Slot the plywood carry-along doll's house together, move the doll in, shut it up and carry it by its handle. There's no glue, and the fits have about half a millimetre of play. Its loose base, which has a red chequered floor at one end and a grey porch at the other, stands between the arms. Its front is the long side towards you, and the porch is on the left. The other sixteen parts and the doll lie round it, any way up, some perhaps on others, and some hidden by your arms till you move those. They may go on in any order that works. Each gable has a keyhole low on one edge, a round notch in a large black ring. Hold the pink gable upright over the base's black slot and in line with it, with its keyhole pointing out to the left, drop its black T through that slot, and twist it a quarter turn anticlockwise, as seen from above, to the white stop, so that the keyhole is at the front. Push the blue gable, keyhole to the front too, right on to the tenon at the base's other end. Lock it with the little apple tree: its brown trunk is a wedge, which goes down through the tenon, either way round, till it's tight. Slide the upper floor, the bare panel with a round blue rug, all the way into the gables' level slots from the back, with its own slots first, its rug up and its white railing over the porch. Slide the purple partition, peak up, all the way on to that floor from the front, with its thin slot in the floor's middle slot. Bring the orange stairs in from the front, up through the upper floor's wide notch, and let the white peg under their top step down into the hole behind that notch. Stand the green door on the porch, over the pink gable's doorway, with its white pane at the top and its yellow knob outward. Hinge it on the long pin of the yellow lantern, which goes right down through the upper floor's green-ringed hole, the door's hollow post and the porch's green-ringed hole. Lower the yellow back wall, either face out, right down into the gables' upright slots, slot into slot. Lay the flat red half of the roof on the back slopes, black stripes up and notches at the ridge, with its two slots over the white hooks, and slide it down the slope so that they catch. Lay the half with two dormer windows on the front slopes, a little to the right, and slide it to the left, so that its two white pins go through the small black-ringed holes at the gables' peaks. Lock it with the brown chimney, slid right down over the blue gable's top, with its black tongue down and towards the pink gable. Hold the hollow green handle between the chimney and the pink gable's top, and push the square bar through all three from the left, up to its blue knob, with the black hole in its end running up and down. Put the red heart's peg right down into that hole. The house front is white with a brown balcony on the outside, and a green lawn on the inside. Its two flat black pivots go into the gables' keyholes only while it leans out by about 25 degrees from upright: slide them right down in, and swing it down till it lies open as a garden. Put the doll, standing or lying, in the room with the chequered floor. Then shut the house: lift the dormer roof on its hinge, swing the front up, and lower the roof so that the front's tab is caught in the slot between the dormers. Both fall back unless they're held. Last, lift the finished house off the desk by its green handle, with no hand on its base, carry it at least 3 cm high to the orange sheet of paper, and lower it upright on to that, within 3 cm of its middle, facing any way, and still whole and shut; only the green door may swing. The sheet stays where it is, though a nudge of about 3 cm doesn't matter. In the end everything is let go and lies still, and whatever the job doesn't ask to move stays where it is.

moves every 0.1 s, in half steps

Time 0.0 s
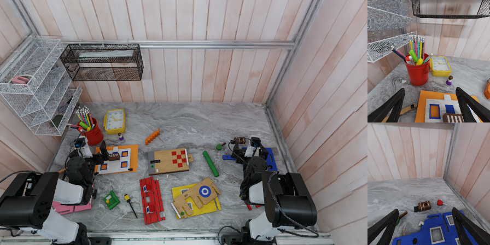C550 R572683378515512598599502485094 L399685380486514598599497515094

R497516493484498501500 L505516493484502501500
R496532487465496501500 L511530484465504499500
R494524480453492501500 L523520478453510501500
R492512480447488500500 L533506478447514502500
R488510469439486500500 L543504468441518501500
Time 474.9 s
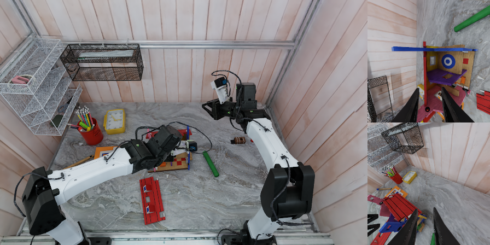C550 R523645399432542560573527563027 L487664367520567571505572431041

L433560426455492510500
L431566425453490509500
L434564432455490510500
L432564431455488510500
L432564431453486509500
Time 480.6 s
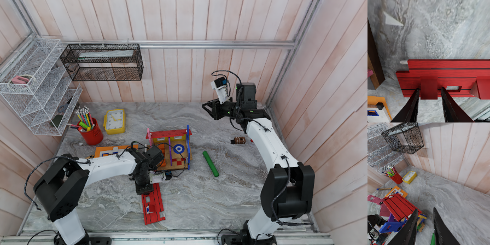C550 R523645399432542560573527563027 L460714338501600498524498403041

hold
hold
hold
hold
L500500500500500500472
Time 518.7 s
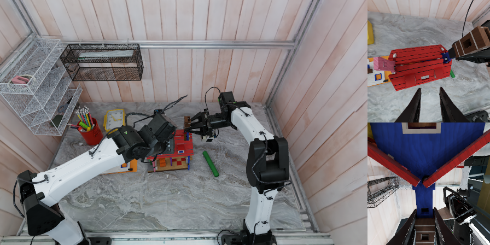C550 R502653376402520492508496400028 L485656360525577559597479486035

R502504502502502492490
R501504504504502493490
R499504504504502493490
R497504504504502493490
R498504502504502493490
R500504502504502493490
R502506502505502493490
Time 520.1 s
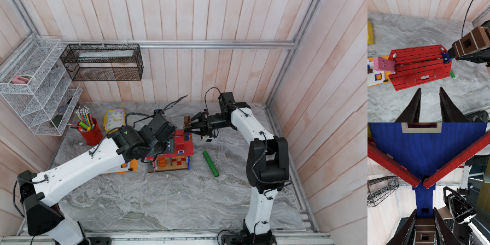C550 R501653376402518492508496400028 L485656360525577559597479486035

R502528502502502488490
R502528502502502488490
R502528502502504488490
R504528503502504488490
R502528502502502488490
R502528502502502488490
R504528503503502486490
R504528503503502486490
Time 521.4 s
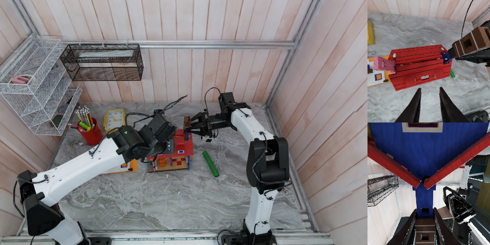C550 R501653376402517492508497400028 L485656360525577559597480486035

R504518503500502488490
R504516503500502488490
R502512502500502488490
R502510502502502490490
R502506502502502490490
R502504502504502493490
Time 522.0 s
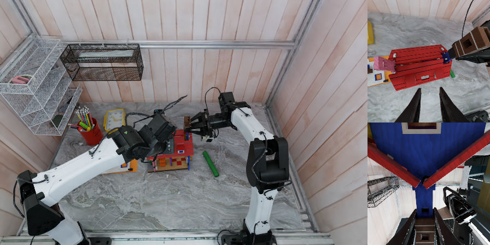C550 R502653376402519492508496400028 L485656360525577559597480486034

R502500500504502493490
R502498500503502495490
R500494500505502495490
R500492500505502495490
R500492502505502495490
R502492502505502495490
R502494502505502493490
R502496502505502493490
R502498502505502493490
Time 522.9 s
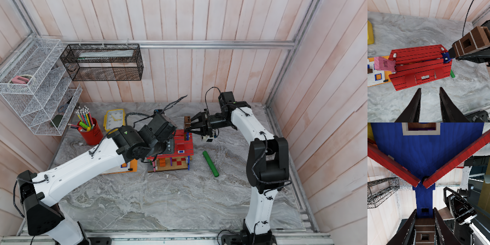C550 R502653376402520492507495400028 L485656360525577559597480486035

R502498502505502495490
R504500503505502495490
R504502503505502495490
R504504503505502493490
R502504502505502493490
R502504502505502493490
R499504504504502493490
R499504504504502493490
R498504502505502493490
R500504502505502493490
R500504500505502493490
R500506500505502493490
R502510500505502493490
R502514502507502493490
R502518502507502493490
R502524502505502493490
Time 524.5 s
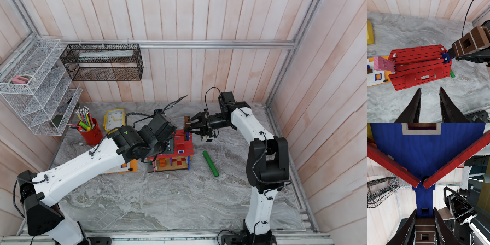C550 R502653376402519492508496400028 L485656360525577559597480486034

R502528502504502493490
R502528502504502491490
R504528503504502489490
R502528502502502488490
R502528502502502488490
R504528503502504488490
R504528503502504488490
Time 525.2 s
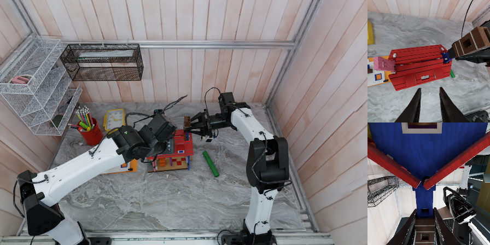C550 R501653376402518491508496400028 L485656360525577559597480486034

R502528502502502488490
R502528502503502486490
R504528503503504486490
R504528503503504486490
R504528503503504486490
R504528503503502486490
R504528503503504486490
R504526503503504486490
R504522503501504486490
R504520503502504488490
R504516503502504488490
R502514502502502488490
R502510502502502488490
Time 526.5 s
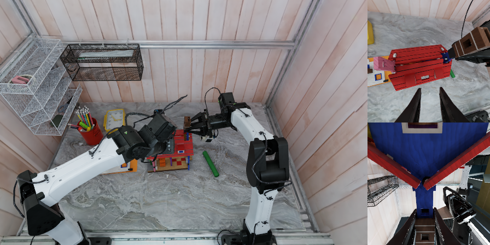C550 R502653376402518492508497400028 L485656360525577559597480486034

R502508502502502488490
R502504500502502488490
R502502500504502491490
R500498500504502493490
R500494500505500495490
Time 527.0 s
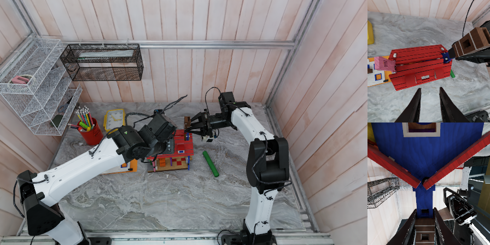C550 R502654376402521492507496400028 L485656360525577559597480486034

R500492500505500495490
R500492502505500495490
R498490502507500497490
R498490502508500500490
R500490502508500500490
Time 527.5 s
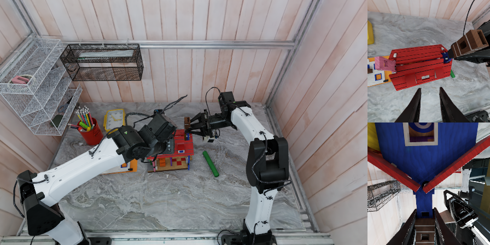C550 R502655376403525493506494400028 L485656360525577559597480486034

R498486500508500502490
R498486500507500504490
R500488500507500504490
R500490500508500502490
R500490500508500502490
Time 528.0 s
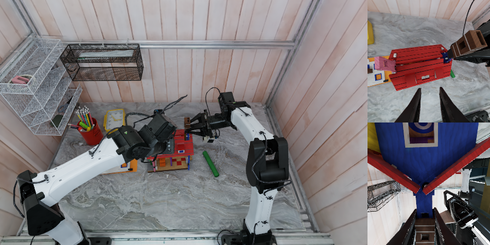C550 R502656376403525493506494400028 L485656360525577559597480486034

R500490500508500502490
R500490502508500502490
R498490502506500501490
R496490501506500501490
R496490501508500502490
R496490499508498502490
R498488498508498502490
R498490498508498502490
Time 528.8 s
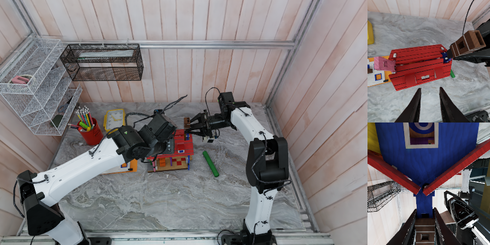C550 R502656376403525493506494400028 L485656360525577559597480486034

R498492498508500502490
R498496498508500502490
R500500500508500502490
R500502500506500501490
R500502498
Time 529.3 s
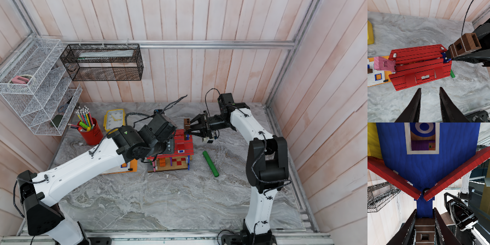C550 R502657376403525493506495400028 L485656360525577559597480486034

hold
hold
R498496498
R498494498
R500492498
